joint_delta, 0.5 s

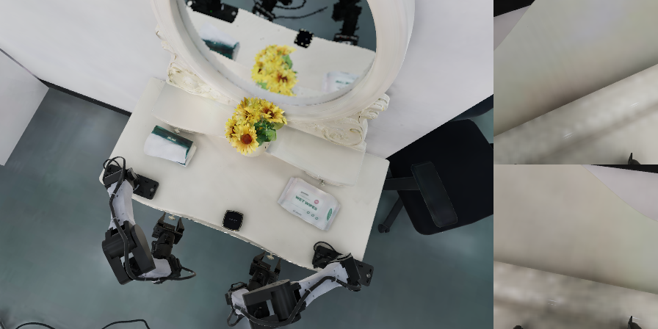R joints 128 146 72 -58 30 -44, -67 -180 41, 74 -16 -66, 4 98 -20, 57. L joints -132 145 66 -60 -19 47, -68 238 46, 73 30 -62, -4 92 40, 57. Camera -33 -76 1238, 22 10 -97, 36 -93 -1

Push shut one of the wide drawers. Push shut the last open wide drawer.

R436448417562578434501 L565466421555419561501
